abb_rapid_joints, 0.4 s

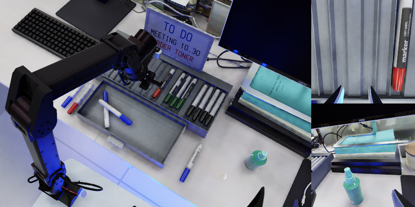R joints 12 1 1 -2 1 10, 241 -256 164, 98 19 -8, 18 -97 -17, 88. L joints -11 102 83 -53 -3 -9, 397 233 101, 25 -2 -97, -3 -100 2, 28. Camera 25 -26 867, 38 21 -90, 48 -88 0
T_ROB_R: MoveAbsJ [11.8,0.6,1.1,-1.9,1.5,9.8], vmax, fine, tool0;
T_ROB_R: g_MoveTo 87.6;
T_ROB_L: MoveAbsJ [-11.4,101.5,83.4,-53.1,-3.0,-9.1], vmax, fine, tool0;
T_ROB_L: g_MoveTo 28.3;

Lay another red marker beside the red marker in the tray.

T_ROB_L: MoveAbsJ [-2.8,91.2,70.8,-50.4,-1.0,-0.4], vmax, fine, tool0;
T_ROB_L: g_MoveTo 28.7;
